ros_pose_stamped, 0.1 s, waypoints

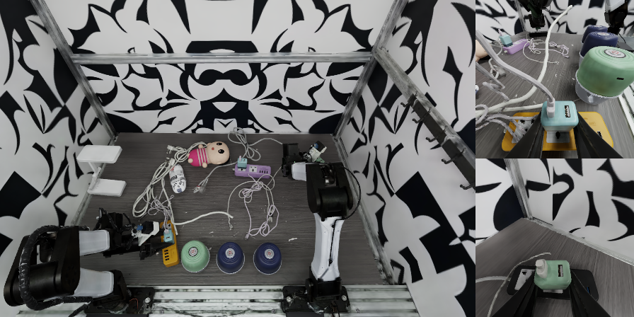R 499 -405 78, 45 -80 -41, -86 -51 5, 40. L 182 184 59, 26 -90 -35, -96 -28 1, 40. Camera -124 -55 883, 63 -1 -78, -1 -100 1
right_pose: {position: {x: 0.4990, y: -0.4048, z: 0.0776}, orientation: {x: 0.736, y: -0.405, z: 0.461, w: 0.286}}
right_gripper: {position: 0.0403}
left_pose: {position: {x: 0.1825, y: 0.1844, z: 0.0594}, orientation: {x: 0.660, y: -0.490, z: 0.453, w: 0.344}}
left_gripper: {position: 0.0403}

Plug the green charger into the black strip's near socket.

right_pose: {position: {x: 0.4995, y: -0.4133, z: 0.0885}, orientation: {x: 0.710, y: -0.421, z: 0.482, w: 0.293}}
right_gripper: {position: 0.0248}
left_pose: {position: {x: 0.1827, y: 0.1843, z: 0.0596}, orientation: {x: 0.659, y: -0.491, z: 0.454, w: 0.344}}
left_gripper: {position: 0.0254}
